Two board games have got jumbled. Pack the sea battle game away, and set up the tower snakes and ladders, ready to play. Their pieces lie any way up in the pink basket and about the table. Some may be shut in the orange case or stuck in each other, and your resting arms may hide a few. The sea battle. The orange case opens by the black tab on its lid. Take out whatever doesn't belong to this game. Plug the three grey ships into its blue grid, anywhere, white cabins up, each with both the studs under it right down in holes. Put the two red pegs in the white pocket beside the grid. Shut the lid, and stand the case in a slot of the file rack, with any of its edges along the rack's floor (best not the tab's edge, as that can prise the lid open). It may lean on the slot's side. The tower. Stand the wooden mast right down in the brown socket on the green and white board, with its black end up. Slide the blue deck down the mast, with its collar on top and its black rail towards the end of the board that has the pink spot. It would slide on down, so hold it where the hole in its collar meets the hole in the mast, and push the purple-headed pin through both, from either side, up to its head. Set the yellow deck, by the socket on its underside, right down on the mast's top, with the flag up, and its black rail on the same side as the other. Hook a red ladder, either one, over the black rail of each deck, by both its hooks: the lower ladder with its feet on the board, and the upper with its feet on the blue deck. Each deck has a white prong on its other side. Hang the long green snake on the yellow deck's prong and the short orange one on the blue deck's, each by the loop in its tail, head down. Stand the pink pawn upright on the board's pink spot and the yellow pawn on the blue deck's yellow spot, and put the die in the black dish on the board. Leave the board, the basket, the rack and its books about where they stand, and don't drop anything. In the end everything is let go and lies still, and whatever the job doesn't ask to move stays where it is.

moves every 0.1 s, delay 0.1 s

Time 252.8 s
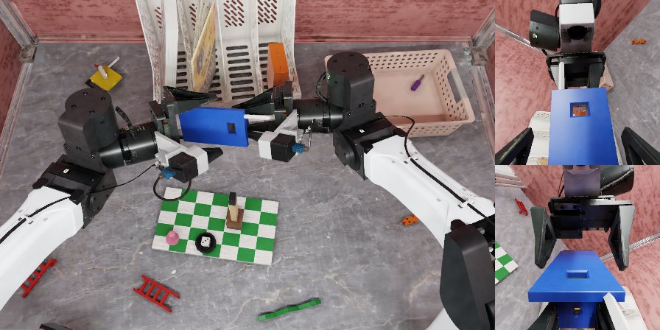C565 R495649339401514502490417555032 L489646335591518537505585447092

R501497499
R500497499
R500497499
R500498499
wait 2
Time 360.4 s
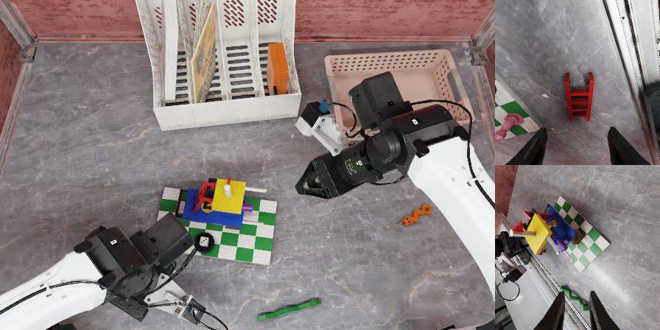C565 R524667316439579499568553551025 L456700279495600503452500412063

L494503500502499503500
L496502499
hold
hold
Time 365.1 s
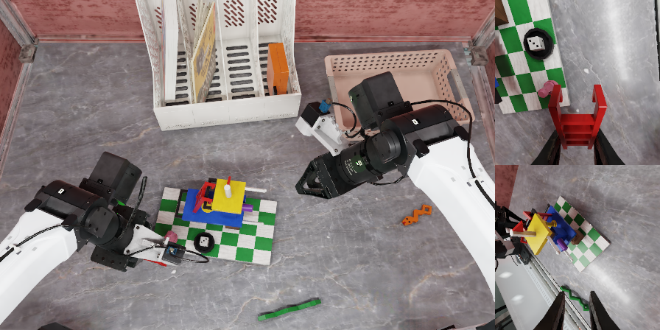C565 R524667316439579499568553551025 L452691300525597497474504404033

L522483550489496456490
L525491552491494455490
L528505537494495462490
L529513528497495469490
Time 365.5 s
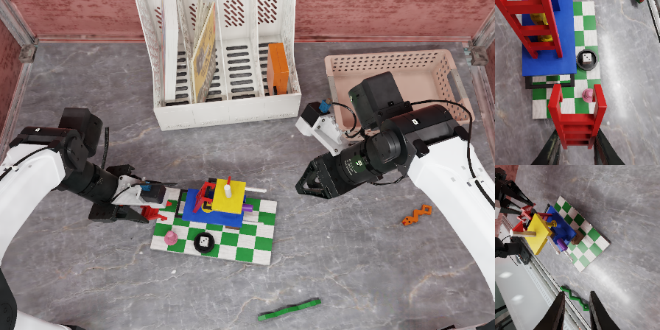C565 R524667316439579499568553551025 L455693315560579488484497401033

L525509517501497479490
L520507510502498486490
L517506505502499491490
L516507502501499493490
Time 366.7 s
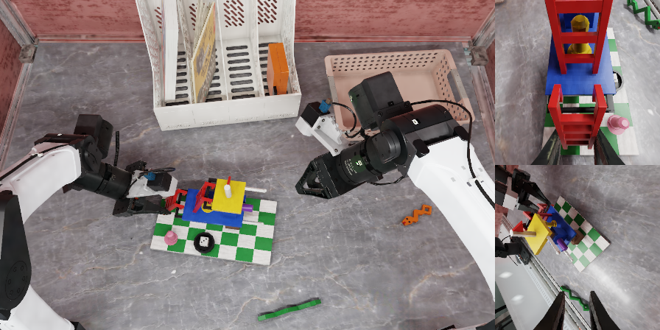C565 R524667316439579499568553551025 L463699319573568491486502401033

L502499499
hold
hold
hold
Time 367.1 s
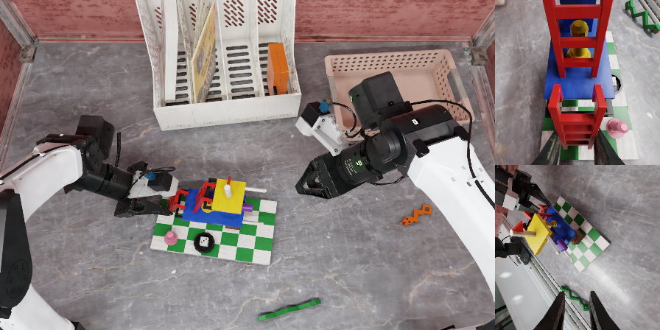C565 R524667316439579499568553551025 L463699319574567491486501401033

hold
L499501500
L499503499
L499503499
L499503500
L500503500
L499503500
L499502500
L499502500
L499502500
L499502500
L500502500
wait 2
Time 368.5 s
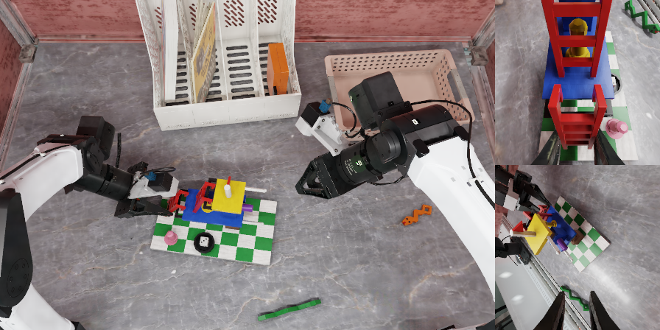C565 R524667316439579499568553551025 L463700319574567490486501401033

hold
hold
L498503500
L497505500
L496506500
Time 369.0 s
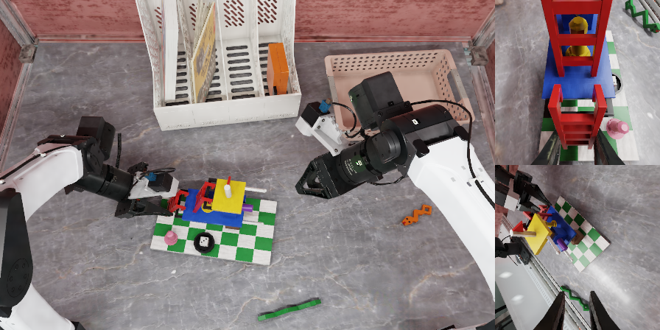C565 R524667316439579499568553551025 L463700319574567490486500401033

L496507500
L496508500
L495510500
L495508499
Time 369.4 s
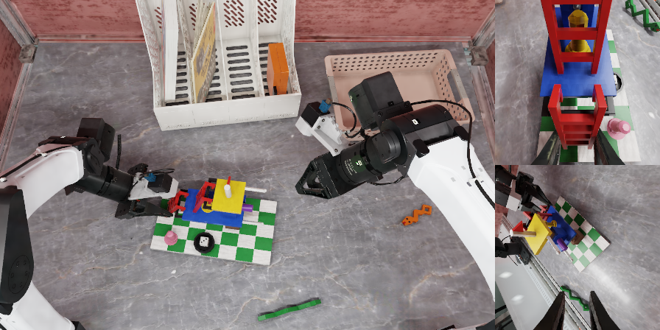C565 R524667316439579499568553551025 L463701319574566490487501401033

L497505499
L497503499
L498503499
L498503499
L498503499
L498503499
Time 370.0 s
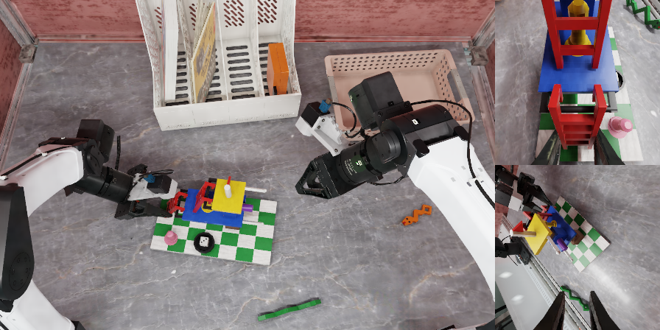C565 R524667316439579499568553551025 L462702319574566490486501401033

L498503499
L498503499
L498502499
L498501499
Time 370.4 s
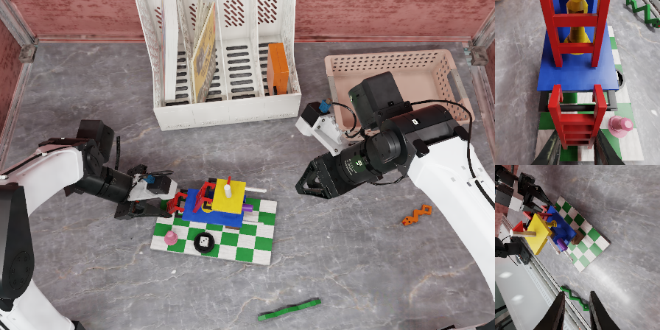C565 R524667316439579499568553551025 L462703319574566490486501401033

L499501499
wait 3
L498502500
L496505500499499501490
L496505500
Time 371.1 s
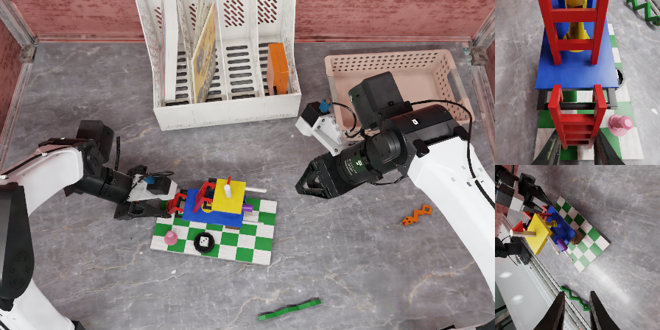C565 R524667316439579499568553551025 L462703319574567490486501401033

L497503500
L499500502
L499500502
L499500502
L499500502
L499500502
L499500502
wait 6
L500500501500500500521
L500500501500500500521
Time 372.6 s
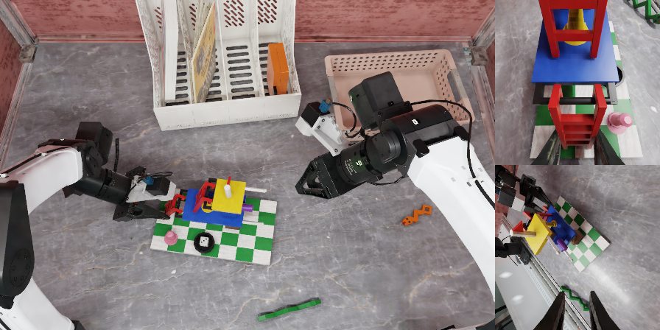C565 R524667316439579499568553551025 L461704318574567490487500401033

L500500501500500500519
L501497501
L502495501
L502496501
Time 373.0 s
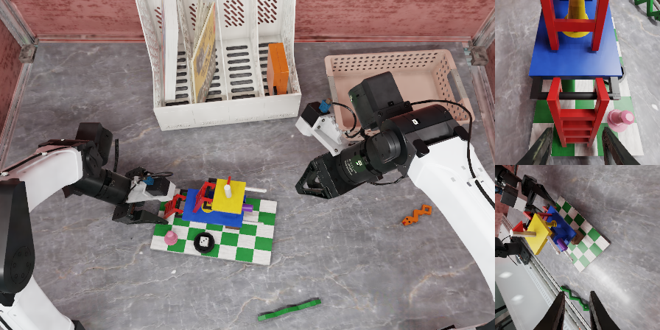C565 R524667316439579499568553551025 L460705319573568490487499401051

L502496501
L502496501
L502496501
L502496501
L502496501
L502496501
L502496500
L502497500
L501497499
L501498500
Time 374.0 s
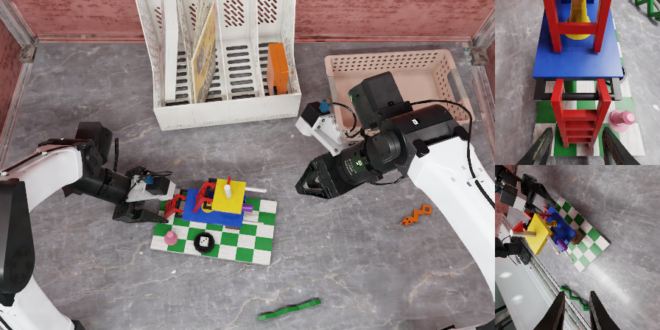C565 R524667316439579499568553551025 L461705319573567490487500401051

L500498500
hold
R509498500495511499500 L495490501504498500500
R519497501490521499500 L491482501507496500500
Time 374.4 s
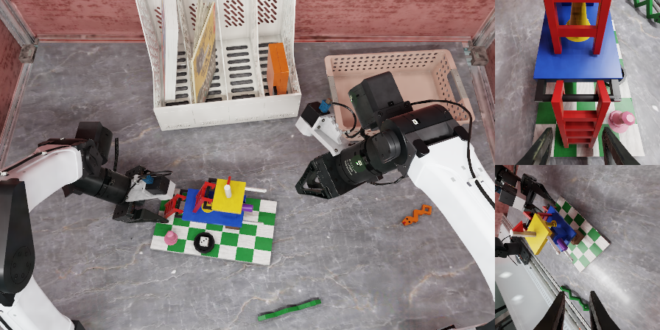C565 R524667316439579499569553550025 L461704319574567490487500401051

R533499502484532498500 L486471501513495501500
R545502501481540498500 L483468498515494501500
R553508500479544497507 L495464484523497503500
R555514498477545497507 L507461471530500506500
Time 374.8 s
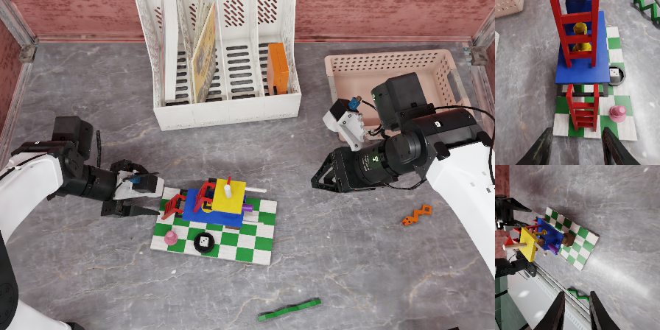C565 R535667318442581508581557516028 L457691319574567507492519402051

R556518498477545497508 L520464463537502508500
R557520498477545498505 L527467466540501509500
R557522497477545498507 L530480470541499509500
R557523497477545498505 L530487474540496508500
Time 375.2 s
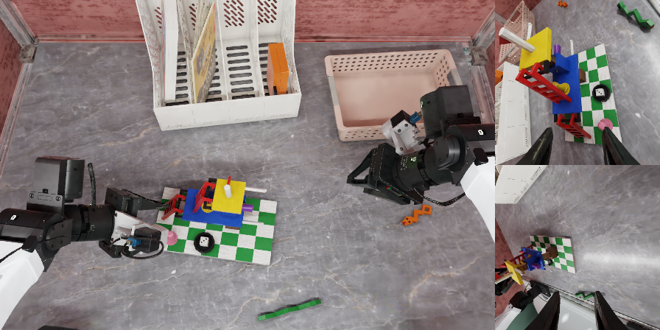C565 R553673320449584515578553467038 L467677300573563527480558421051

R557525497477545498507 L526497483538493506500
R557527497477545498505 L522502493535490504500
R556532497476545498508 L514515505530487502500
R555536497475545498505 L509524510526486501500
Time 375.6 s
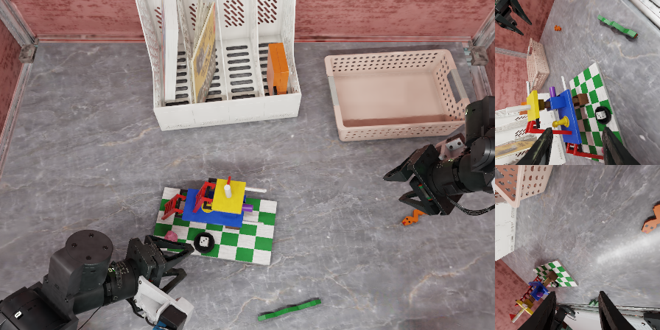C565 R571679321458589519554541426047 L478680285574555539468580449051

R554538498475545498500 L501513519519484499500
R554538498476546497500 L498496524514484496500
R551538498477545497500 L499482526510486493500
R548537498478545497500 L500484521508488493500
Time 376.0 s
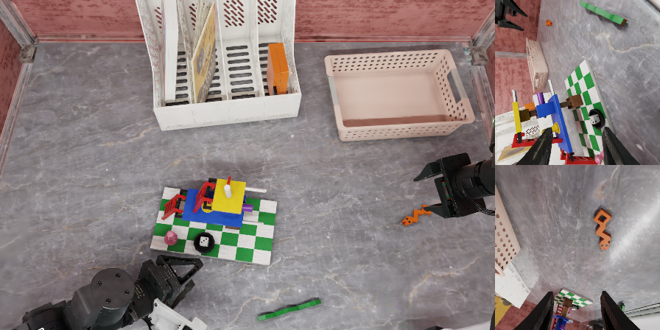C565 R587690322467593515516521403049 L479686285569552549467584457051

R539534498480540497500 L500488517506491494500
R532531499483535497500 L500490515505492494500
R521518500488524497500 L500493512503494495500
R515508500493515497500 L501496508502496497500
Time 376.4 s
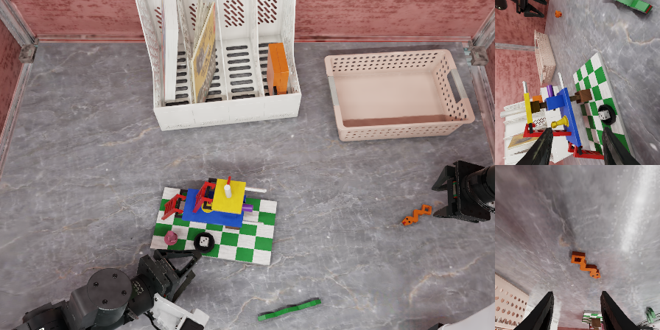C565 R596701322471595508483503402049 L479684288569548555472587459051

R510501499496509497500 L501497505501497498500
R508500497497506498500 L500498503
R506501496497504498500
R506501496498503498500
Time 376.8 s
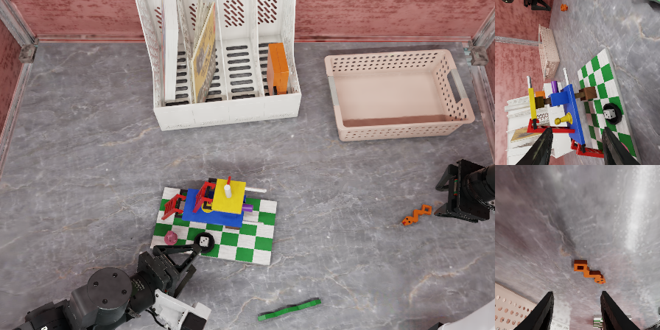C565 R597701322473596509477502403049 L479683290568546557475588459051

R505500496498502499500
R503500497
R501500498
R499500498
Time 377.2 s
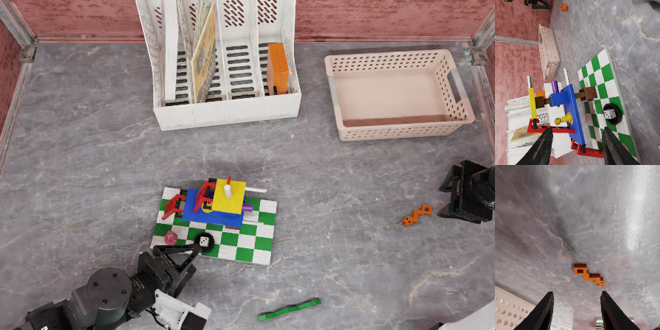C565 R599701322475596509475502403049 L479683290568546557476588459051

R499500497
R498500498
R499500498
hold
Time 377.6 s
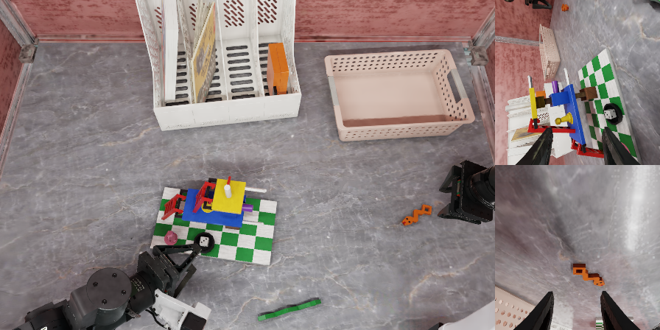C565 R599701322474596508475501403049 L479683290568546557476588459051

hold
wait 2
R499507501
R498513501
R497518501
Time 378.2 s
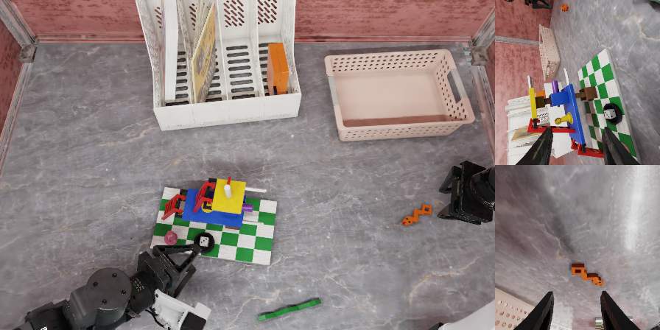C565 R599701322474596507475501403049 L479683290568546557476588459051

R495522501500501500500
R493524501
R493524502
R494520503
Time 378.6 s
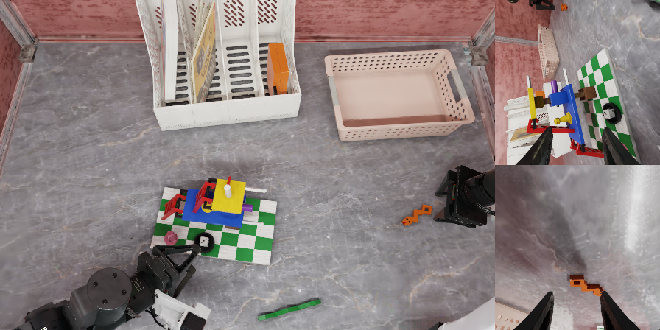C565 R598707321474596507474500404049 L479683290568546557475588459051

R494516503
R494512503
R494510501
R494509500
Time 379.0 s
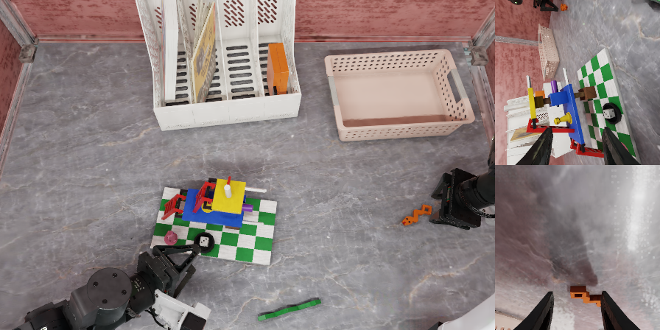C565 R598710322474596508473501404049 L479683290568546557475588459051

R494507500
R494507499
R494506499
R494506499
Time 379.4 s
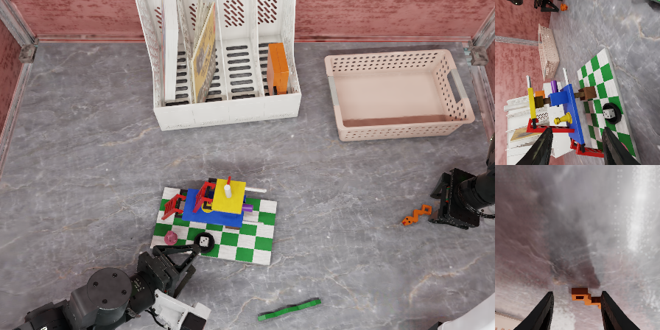C565 R597711322475596508473501404049 L479683290568546557475588459051

R495505499
R498503500
hold
hold
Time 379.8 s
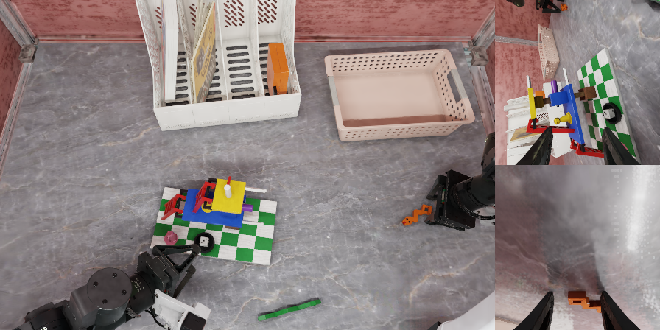C565 R596712322475596508474501403049 L479683290568546557475588459051

hold
hold
R500500499500500500460
R500500499500500500460
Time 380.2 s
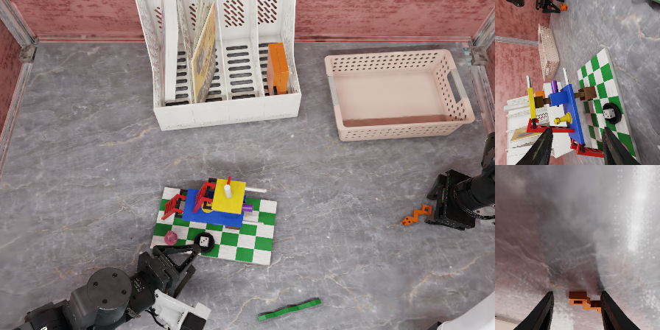C565 R596712322475596508474501403032 L479683290568546557475588459051

R500500499500500500470
R500499500500500500484
R500500500500500500484
R500499500500500500484
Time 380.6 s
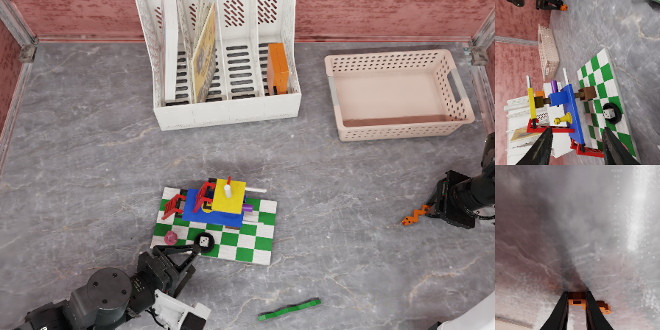C565 R596712322474596507474501403018 L479683290568546557475588459051

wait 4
R500486501501499500490
R499473502502498500490
R489463500511488502490
R479455501522479503490
R468457498530471505490
R459466495533467506490
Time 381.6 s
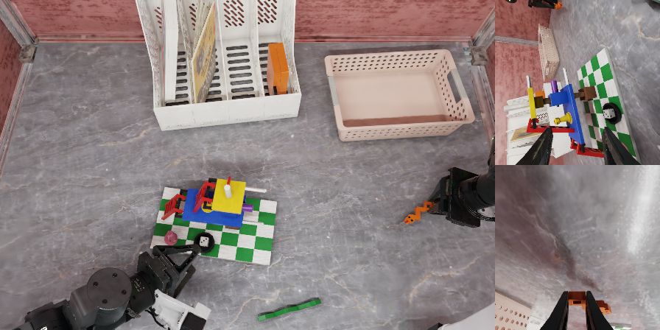C565 R592702320472594517486514402018 L479683290568546557475588459051

R456474498535464507490
R455476501537463506490
R454475504540463506490
R453473504541463506490
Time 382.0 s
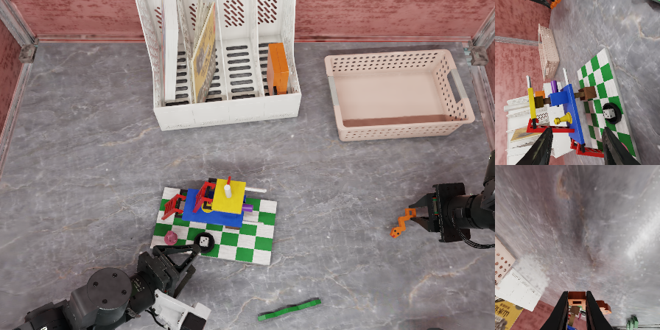C565 R579698315457585531515540410018 L479683290568546557475588459051

R452473505542463506490
R452473505543463507490
R451474503543463507490
R451474502544464507490
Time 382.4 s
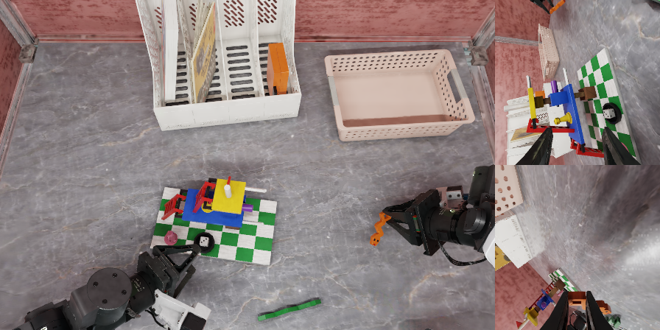C565 R565694313439570538538568437018 L479683290568546557475588459051

R450474502545464507490
R449474502545464508490
R449475502546464508490
R449475501546464509490
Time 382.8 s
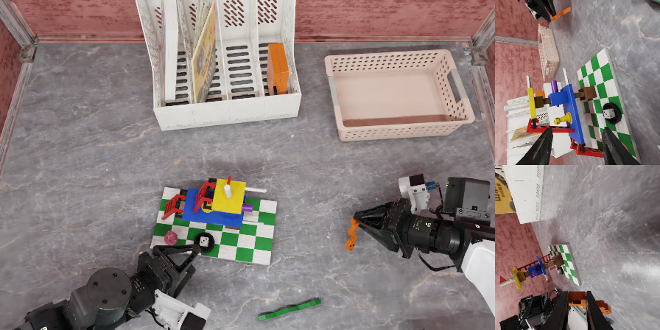C565 R549692310422552534548585478018 L479683290568546557475588459051

R449479500545464509490
R449480499545465510490
R448483499546465510490
R448485498546465511490
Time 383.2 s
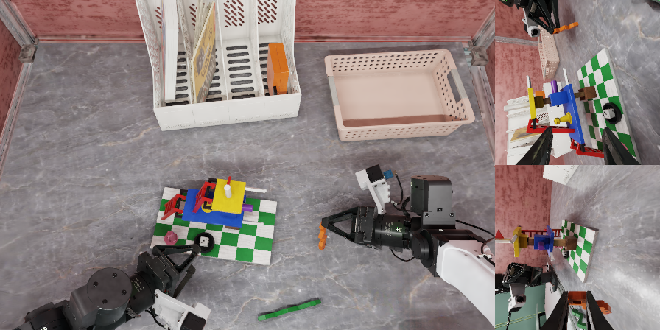C565 R533692307409537518541588523018 L479683290568546557475588459051

R450488500543468511490
R451490502540470511490
R464485508533480510490
R475480511526488509490
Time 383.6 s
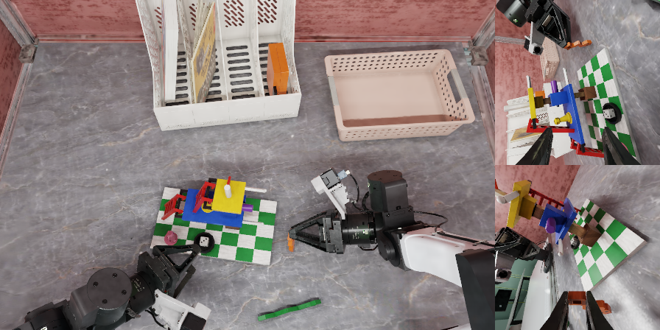C565 R518696305404530499524580555018 L479683290568546557475588459051

R484479510519494508490
R485482509514496507490
R485486507509496505490
R485488507507497504490
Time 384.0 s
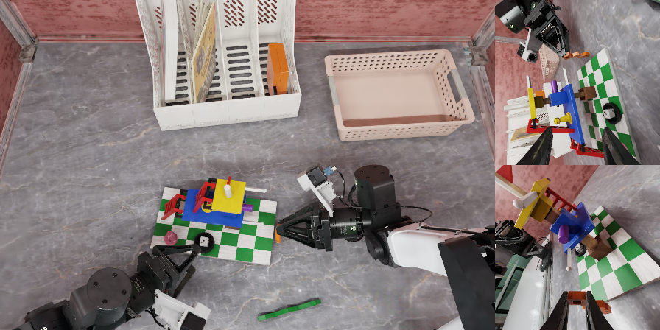C565 R514694306403526498519575564018 L479683290568546557475588459051

R489488508507498504490
R492488509507499504490
R495489509507500503490
R496489508507500503490
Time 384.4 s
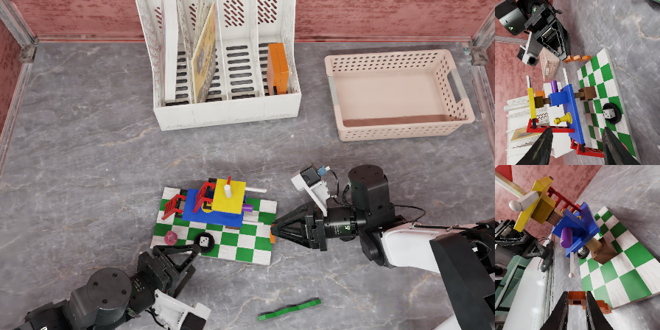C565 R512693306403525497517575564018 L479683290568546557475588459051

R496489507506499503490
R496489506506499503490
R497491505505499502490
R498493503504499502490
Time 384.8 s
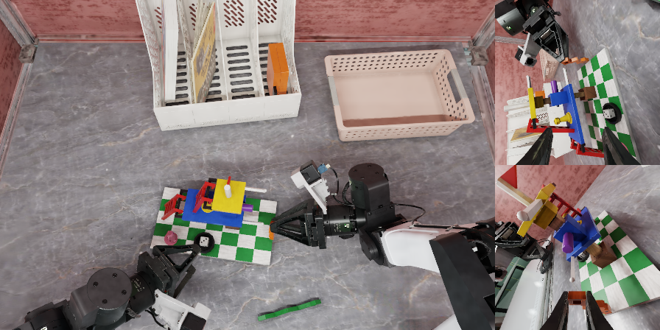C565 R512692307403524498517573567018 L479683290568546557475588459051

R499496501
R499497500
hold
hold
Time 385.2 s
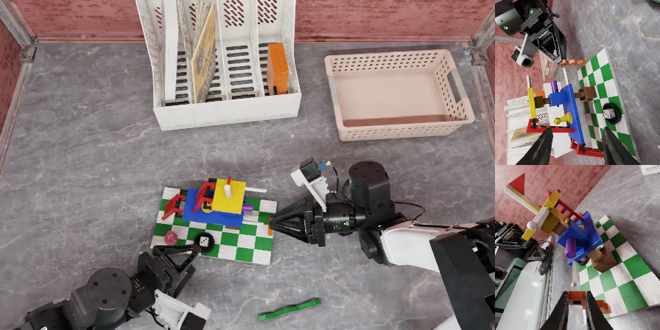C565 R511691308403523499516571568018 L479683290568546557475588459051

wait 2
R498499498
R497499498500498500490
R497499499
hold
R500502499
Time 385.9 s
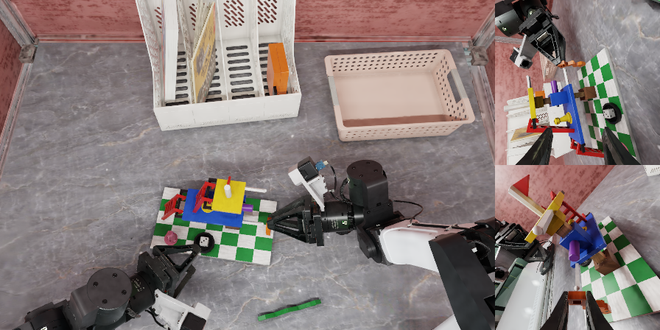C565 R510690308403522497514571569018 L479683290568546557475588459051

R501503498
R501503497
R501503498
R501502498
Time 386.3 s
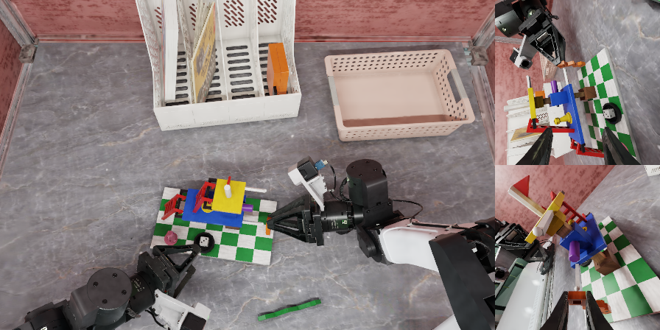C565 R510690308403523497514571569018 L479683290568546557475588459051

R500502499
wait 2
R498501500
R496501500
R494501501500499500490
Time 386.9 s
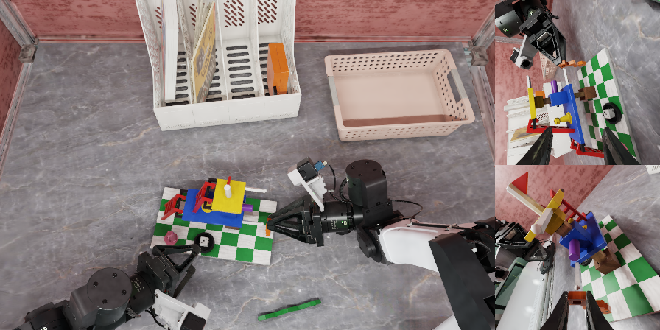C565 R510690307403523496514571569017 L479683290568546557475588459051

R493501503500499500490
R493500505501499500490
R492499505
R494499504
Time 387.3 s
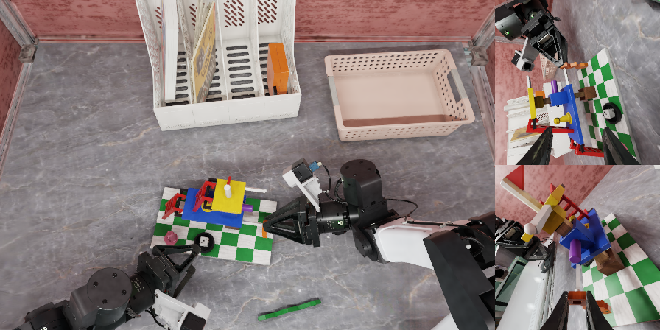C565 R508690307403523494512571569018 L479683290568546557475588459051

R497500504
R498500505
R499500505
R499500505
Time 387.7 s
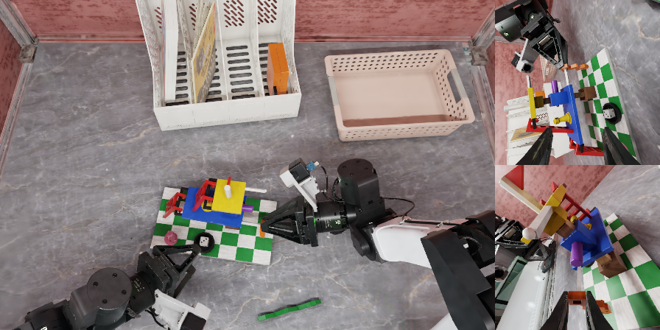C565 R508691307403523493512571569018 L479683290568546557475588459051

R499500505
R499500504
R499500504
R499500503
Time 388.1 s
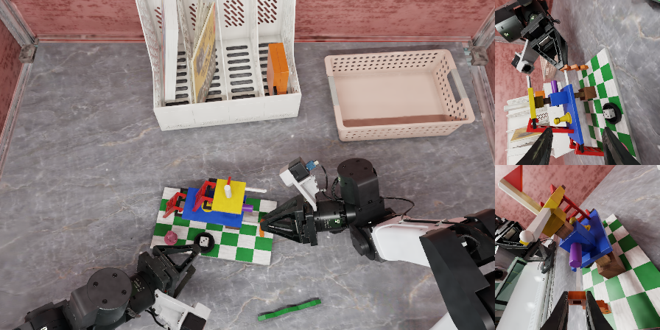C565 R507691308403523494512571569017 L479683290568546557475588459051

hold
hold
hold
hold
